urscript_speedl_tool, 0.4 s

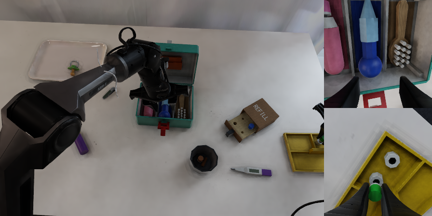R 490 654 274, -2 100 -3, 49 -2 -87, 14. L 11 609 357, 24 97 -6, 97 -24 -7, 46. Camera 693, 0 87 50, 100 -1 0

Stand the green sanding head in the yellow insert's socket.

speedl(in_tool([0.004, -0.002, 0.014, 0.00, 0.00, 0.00]), a=5) # right
rq_move(255) # right
speedl(in_tool([0.000, 0.000, 0.000, 0.00, 0.00, 0.00]), a=5) # left
rq_move(140) # left
